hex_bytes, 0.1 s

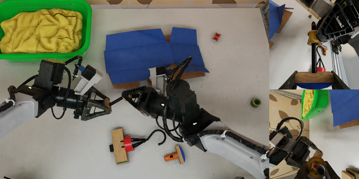R -25 678 270, -85 33 40, 37 93 1, 28. L -92 700 249, 94 33 -8, 14 -59 -80, 57. Camera 834, -1 92 40, 100 1 0

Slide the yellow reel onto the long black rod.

800800800800800800FF6800800800800800800D36
